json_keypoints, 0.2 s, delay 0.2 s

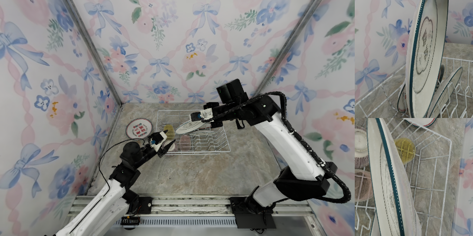R 303 -29 355, 38 57 -73, 82 15 55, 5. L 249 111 280, 66 -75 -3, -73 -63 -25, 55. Camera -49 75 796, 62 0 -78, 0 -100 0
{"right": {"points": [256.9, -97.5, 442.4, 292.5, -31.2, 348.2, 312.7, -27.4, 361.7]}, "left": {"points": [169.9, 201.6, 283.0, 221.6, 87.7, 270.4, 276.5, 135.2, 289.1]}}

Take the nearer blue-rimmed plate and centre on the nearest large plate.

{"right": {"points": [256.9, -97.5, 442.0, 294.3, -30.8, 348.9, 310.8, -27.8, 359.8]}, "left": {"points": [201.5, 167.0, 294.0, 254.2, 53.1, 284.7, 308.7, 101.9, 304.8]}}
